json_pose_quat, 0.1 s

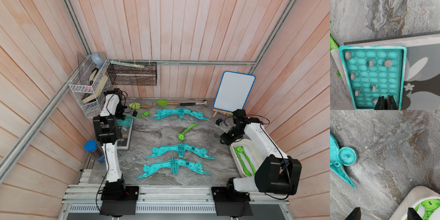R 268 -307 143, 16 11 -98, 57 -82 0, 50. L 451 360 103, 3 -3 -100, -99 11 -3, 4. Camera -128 67 886, 65 -1 -76, 0 -100 1
{"right": {"position": [0.268, -0.307, 0.143], "rotation": [0.028, -0.950, -0.298, -0.094], "gripper": 0.050}, "left": {"position": [0.451, 0.360, 0.103], "rotation": [0.001, -0.669, 0.743, -0.019], "gripper": 0.004}}

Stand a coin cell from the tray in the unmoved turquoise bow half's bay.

{"left": {"position": [0.441, 0.357, 0.107], "rotation": [-0.015, -0.672, 0.740, -0.010], "gripper": 0.001}}
